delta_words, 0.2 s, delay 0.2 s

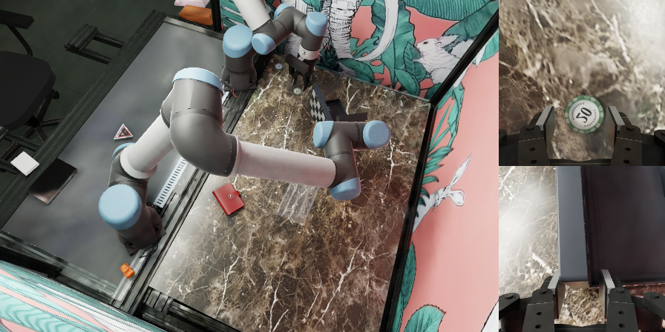R 313 1021 624, -11 89 45, 98 4 17, 28. L 209 1081 941, -9 99 -10, -73 0 68, 42. Camera 1135, 0 89 46, 100 0 0

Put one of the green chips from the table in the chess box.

R right 0 open 1 L right 6 down 7 away 5 tipaway 3 tipright 2 open 8
